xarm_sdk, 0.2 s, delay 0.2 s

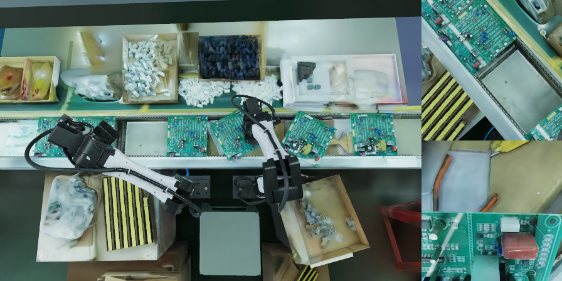R 215 -123 155, 0 -3 -100, -88 -47 2, 23. L 145 402 442, 32 39 -86, 76 -65 -2, 92. Camera -11 -2 1234, 19 5 -98, 0 -100 -5
right.set_servo_cartesian([215.4, -122.7, 155.3, 179.1, -1.3, -61.9])
right.set_gripper_position(209)
left.set_servo_cartesian([145.0, 402.1, 441.8, -178.9, -30.4, 48.8])
left.set_gripper_position(850)

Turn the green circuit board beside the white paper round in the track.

right.set_servo_cartesian([204.7, -108.0, 156.0, 182.9, 0.1, -85.5])
right.set_gripper_position(0)
left.set_servo_cartesian([144.8, 402.0, 441.8, -178.9, -30.3, 48.9])
